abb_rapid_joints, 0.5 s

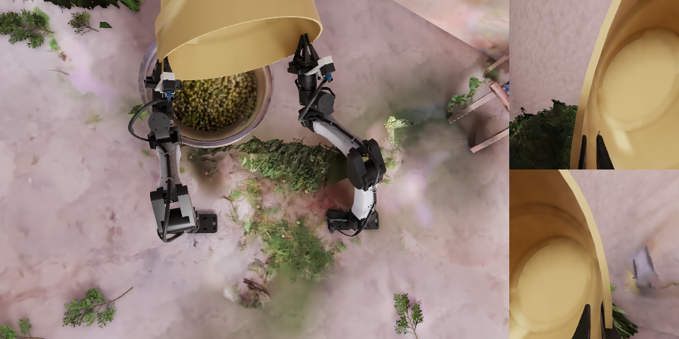R joints 31 123 87 73 15 5, 525 -45 388, 79 17 59, 36 -90 -22, 8. L joints 10 88 53 63 13 12, 458 354 396, 89 -7 45, 7 -95 -29, 7. Camera 5 202 1283, 15 -10 -98, -2 -99 10
T_ROB_R: MoveAbsJ [31.2,122.8,87.0,72.7,15.1,4.8], vmax, fine, tool0;
T_ROB_R: g_MoveTo 7.8;
T_ROB_L: MoveAbsJ [10.2,88.4,52.7,62.9,13.3,12.4], vmax, fine, tool0;
T_ROB_L: g_MoveTo 7.4;

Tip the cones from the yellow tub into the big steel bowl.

T_ROB_R: MoveAbsJ [28.3,95.9,67.7,50.8,18.4,10.6], vmax, fine, tool0;
T_ROB_R: g_MoveTo 0.0;
T_ROB_L: MoveAbsJ [-1.0,72.9,56.7,30.7,6.0,16.1], vmax, fine, tool0;
T_ROB_L: g_MoveTo 0.0;
